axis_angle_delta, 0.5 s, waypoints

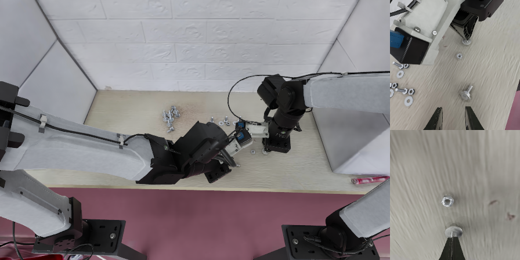R 252 -199 29, 2 2 -100, 98 -19 2, 3. L 195 -63 80, 49 -60 -64, -86 -46 -22, 26. Camera -85 12 569, 60 3 -80, 3 -100 -1

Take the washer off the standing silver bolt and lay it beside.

right position: -0.2 0.2 -0.3; rotation: -0.05 -0.20 0.98 0.8; gripper: 3.0
left gripper: 2.6
